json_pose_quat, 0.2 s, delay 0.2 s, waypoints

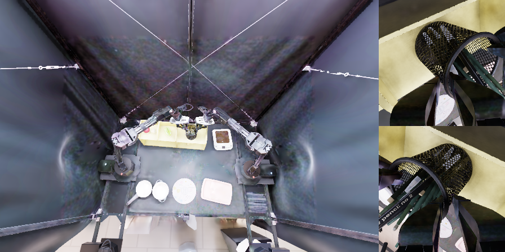R 252 -62 246, -14 47 -87, 25 -84 -49, 8. L 248 21 245, -15 -47 -87, -24 -84 49, 9. Camera -216 3 1248, 44 -1 -90, 2 -100 2
{"right": {"position": [0.252, -0.062, 0.246], "rotation": [0.249, -0.958, -0.138, 0.036], "gripper": 0.008}, "left": {"position": [0.248, 0.021, 0.245], "rotation": [0.252, 0.957, -0.134, -0.042], "gripper": 0.009}}

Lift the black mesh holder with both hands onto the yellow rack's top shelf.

{"right": {"position": [0.254, -0.060, 0.246], "rotation": [0.254, -0.957, -0.134, 0.035], "gripper": 0.024}, "left": {"position": [0.253, 0.023, 0.247], "rotation": [0.258, 0.957, -0.127, -0.036], "gripper": 0.023}}
